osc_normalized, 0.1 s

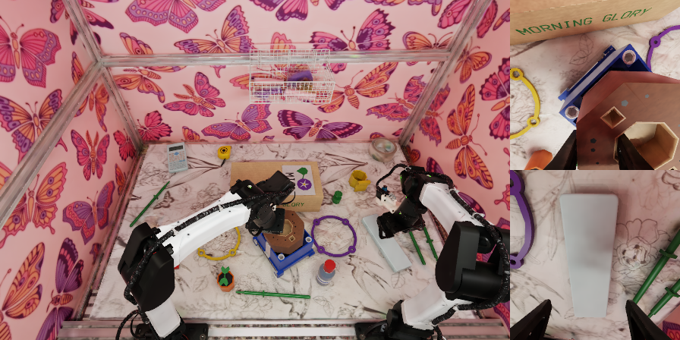R 275 -361 78, 0 0 -100, 29 -96 0, 75. L 265 26 144, 25 -19 -95, -20 -97 14, 36. Camera -128 62 880, 64 1 -77, 0 -100 -1

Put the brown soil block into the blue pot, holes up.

[0.000, 0.000, 0.000, 0.000, 0.000, 0.000, -0.64, 0.017, -0.018, -0.024, 0.037, 0.025, 0.007, 1.00]
